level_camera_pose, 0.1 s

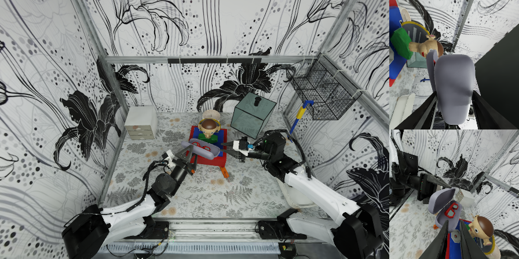R 117 589 386, -96 11 24, 17 -43 89, 23. L -12 620 387, 51 -22 83, -29 -95 -8, 55. Camera 901, -1 77 63, 100 1 0
R529647346404511524517457589023 L497655347551478583471405492055

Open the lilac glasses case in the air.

R530651345408535515497453588022 L502661344570480569482402489040
